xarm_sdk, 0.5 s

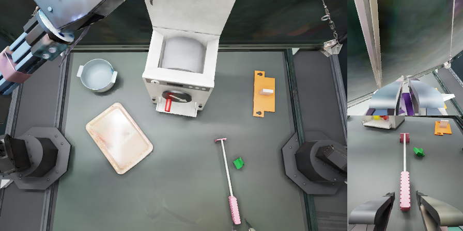R -192 -193 50, 85 13 -51, 15 -99 0, 33. L 342 -30 398, 66 -46 -59, -41 -88 22, 4. Camera -5 0 703, 22 2 -98, 1 -100 -1
right.set_servo_cartesian([-191.5, -192.5, 50.4, 179.8, -59.4, 8.9])
right.set_gripper_position(516)
left.set_servo_cartesian([342.2, -29.9, 398.0, 159.3, -50.6, -8.8])
left.set_gripper_position(57)

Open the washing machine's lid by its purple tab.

right.set_servo_cartesian([-191.3, -192.3, 50.4, 179.7, -59.4, 9.1])
right.set_gripper_position(533)
left.set_servo_cartesian([357.1, -21.4, 395.1, 159.7, -50.0, -8.2])
left.set_gripper_position(0)
